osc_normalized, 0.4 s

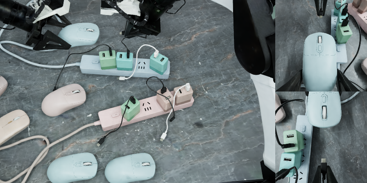R 420 -38 87, 7 52 -85, 100 -9 3, 8. L 436 122 73, -7 -80 -60, -100 10 -1, 64. Camera -119 -12 724, 50 -4 -87, -9 -100 0

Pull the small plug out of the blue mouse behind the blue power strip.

[0.060, -0.031, -0.174, 0.320, 0.010, 0.172, 1.00, 0.221, -0.074, -0.159, 0.118, 0.038, 0.248, 0.49]
